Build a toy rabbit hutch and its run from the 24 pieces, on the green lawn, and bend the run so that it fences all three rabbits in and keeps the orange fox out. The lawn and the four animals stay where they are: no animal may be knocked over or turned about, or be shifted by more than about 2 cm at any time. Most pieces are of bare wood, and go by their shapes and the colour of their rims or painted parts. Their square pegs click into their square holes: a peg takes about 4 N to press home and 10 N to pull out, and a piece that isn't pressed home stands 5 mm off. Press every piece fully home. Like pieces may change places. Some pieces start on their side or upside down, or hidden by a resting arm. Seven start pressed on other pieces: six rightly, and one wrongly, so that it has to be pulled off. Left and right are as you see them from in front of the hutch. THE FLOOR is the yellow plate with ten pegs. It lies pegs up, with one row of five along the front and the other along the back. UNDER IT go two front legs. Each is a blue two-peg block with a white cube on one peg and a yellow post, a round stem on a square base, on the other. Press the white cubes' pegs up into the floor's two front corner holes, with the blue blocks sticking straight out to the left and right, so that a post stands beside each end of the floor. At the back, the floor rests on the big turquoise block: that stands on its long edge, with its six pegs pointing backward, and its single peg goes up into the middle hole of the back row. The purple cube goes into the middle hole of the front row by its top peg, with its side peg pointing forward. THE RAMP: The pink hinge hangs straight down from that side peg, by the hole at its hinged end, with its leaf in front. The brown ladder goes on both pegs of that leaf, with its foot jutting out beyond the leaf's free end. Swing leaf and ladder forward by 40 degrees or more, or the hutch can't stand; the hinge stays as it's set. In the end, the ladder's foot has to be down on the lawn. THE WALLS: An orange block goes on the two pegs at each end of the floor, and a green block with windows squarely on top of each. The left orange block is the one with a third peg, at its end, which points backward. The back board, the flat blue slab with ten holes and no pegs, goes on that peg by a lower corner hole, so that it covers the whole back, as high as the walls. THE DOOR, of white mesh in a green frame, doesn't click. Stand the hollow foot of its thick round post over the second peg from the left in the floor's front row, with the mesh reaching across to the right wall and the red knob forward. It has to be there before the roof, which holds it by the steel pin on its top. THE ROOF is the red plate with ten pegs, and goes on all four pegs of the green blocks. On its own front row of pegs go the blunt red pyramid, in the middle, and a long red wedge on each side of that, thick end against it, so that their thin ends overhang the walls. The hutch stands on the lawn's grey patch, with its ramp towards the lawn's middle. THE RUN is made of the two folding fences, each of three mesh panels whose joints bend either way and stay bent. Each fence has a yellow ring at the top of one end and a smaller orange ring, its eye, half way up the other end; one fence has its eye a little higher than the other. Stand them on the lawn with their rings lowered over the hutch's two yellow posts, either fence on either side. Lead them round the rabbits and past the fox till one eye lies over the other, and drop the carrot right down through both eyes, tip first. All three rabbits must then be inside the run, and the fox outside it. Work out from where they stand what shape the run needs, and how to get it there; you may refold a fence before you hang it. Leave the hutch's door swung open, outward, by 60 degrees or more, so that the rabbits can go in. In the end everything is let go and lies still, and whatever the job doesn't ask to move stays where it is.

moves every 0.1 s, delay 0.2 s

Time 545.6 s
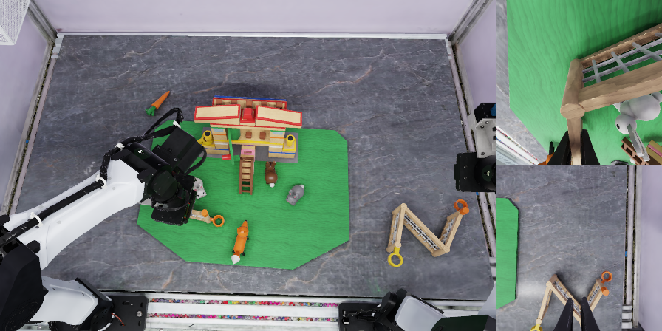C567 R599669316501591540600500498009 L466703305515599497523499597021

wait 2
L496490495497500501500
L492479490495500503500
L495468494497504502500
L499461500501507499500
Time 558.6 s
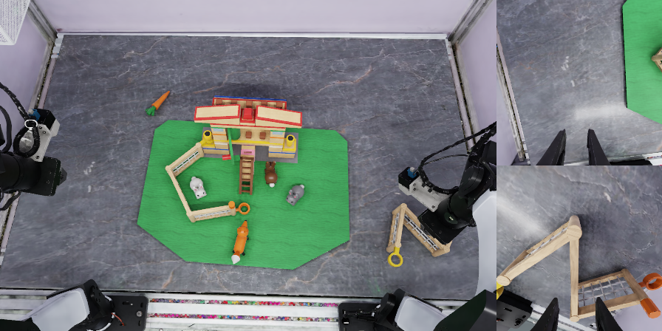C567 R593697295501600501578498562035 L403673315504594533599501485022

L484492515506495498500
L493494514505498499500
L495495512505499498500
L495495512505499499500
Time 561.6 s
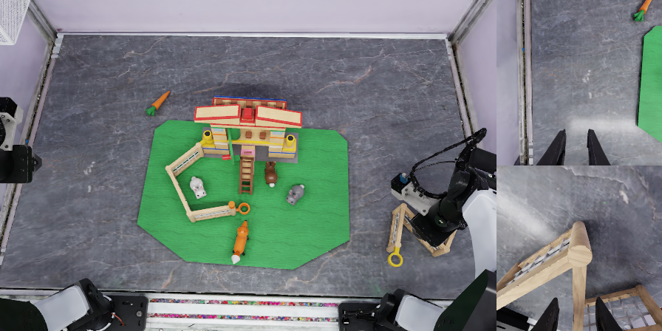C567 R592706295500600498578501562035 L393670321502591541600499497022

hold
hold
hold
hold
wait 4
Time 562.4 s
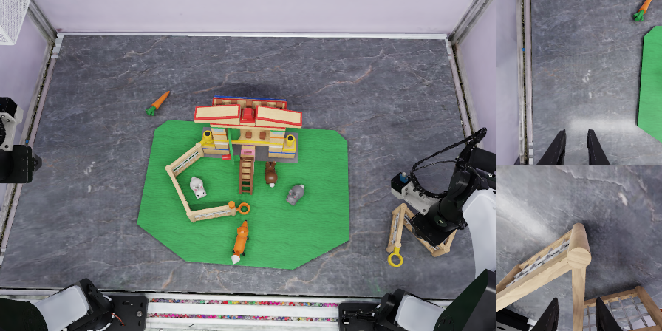C567 R592706295499600499578501562035 L393670321502591541600499497022

R500500500500500500464
R500500500500500500464
R500500500500500500485
R500500500500500500493
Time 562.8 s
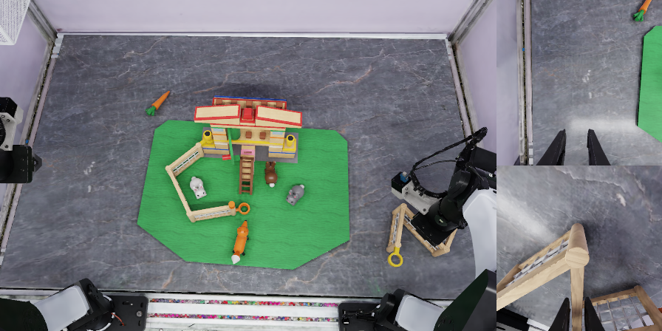C567 R592706295499600499578501562011 L393670320502591541600499497022

R500500499500500500492
R500500500500500500492
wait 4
R497488495498500501492
R495477490495501502492
R491467500497509501492
R486464509499517499492
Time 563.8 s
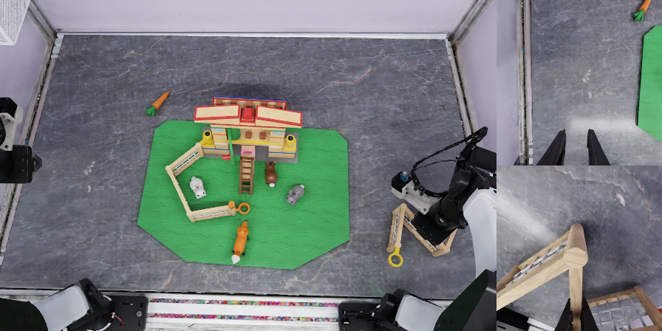C567 R592704295499600498578502562008 L393670320502591541600499497022

R473467523500531499492
R464472531500544500492
R457480537499548500492
R455487539498549501492
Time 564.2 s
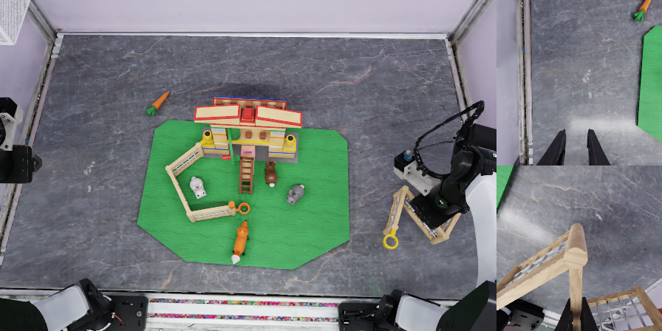C567 R586692305500600502588499547008 L393670320502591541600499497022

R454491540498547501492
R455492542498547501492
R455494542499543500492
R456495542499540500492
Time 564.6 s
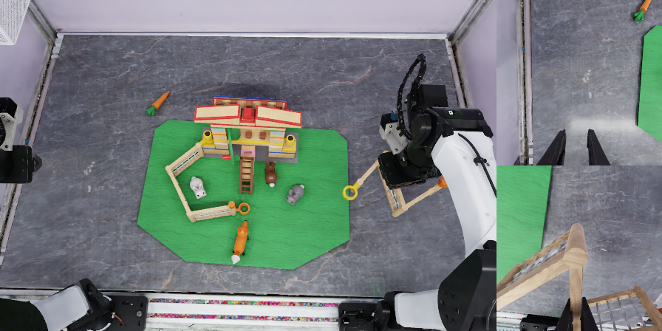C567 R570688321499600502600501509008 L393670320502591541600499497022

R462497536499533500492
R468499531499528500492
R477502519499520499492
R482505512498515499492
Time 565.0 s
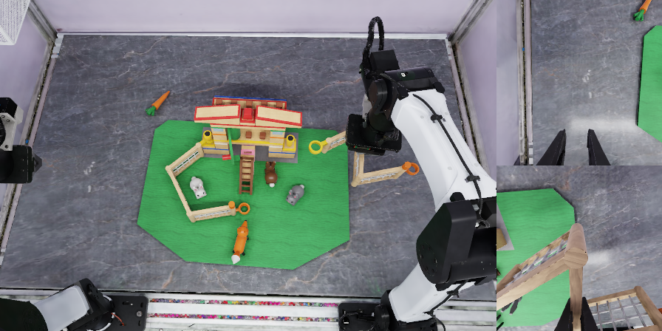C567 R556687336498600503598502478008 L393670320502591541600499497022

R485510505499509499492
R487513503500506499492
R487515501500504499492
R487519500500503498492
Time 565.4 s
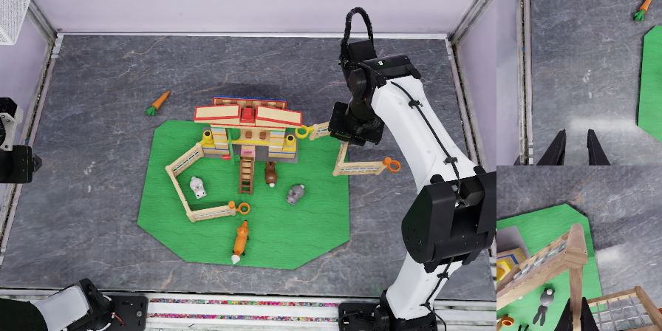C567 R551688340498600502595503468008 L393670320502591541600499497022

R492518499499502498492
R497515499499502498492
R501509500
R502507500
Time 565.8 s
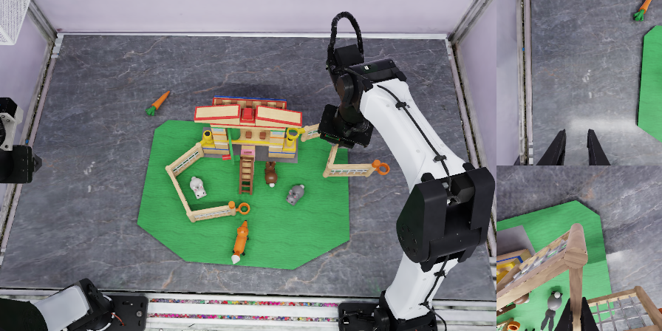C567 R547691340497600502594503467008 L393670320502591541600499497022

R503507499
R503507499
R503506499
R502503500
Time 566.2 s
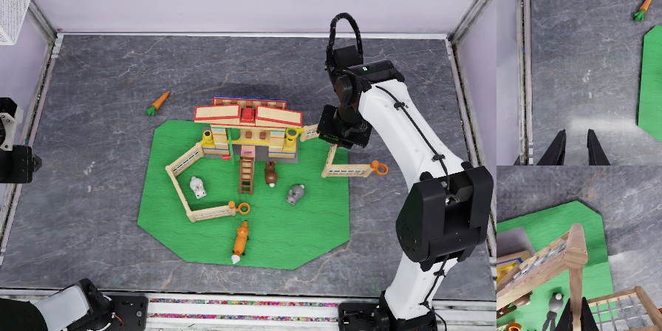C567 R547692340497600502594503466008 L393670320502591541600499497022

R502502501
R502501500
R502501500
hold
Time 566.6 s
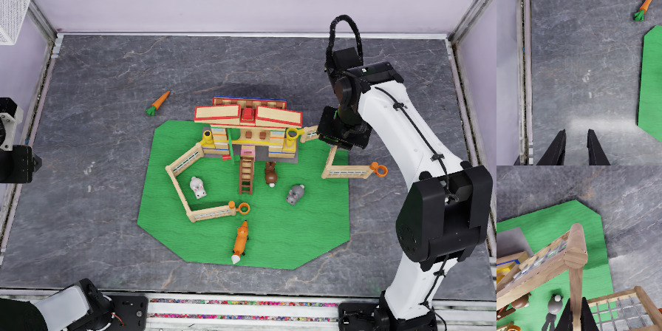C567 R547693340498600502594503466008 L393670320502591541600499497022

hold
hold
hold
hold
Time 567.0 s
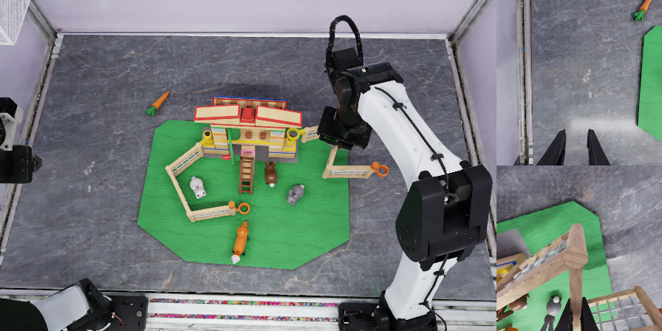C567 R547693340499600502594502466008 L393670320502591541600499497022

R497503499
R495506499
R496508499
R497508501
R499505502
R500502503
hold
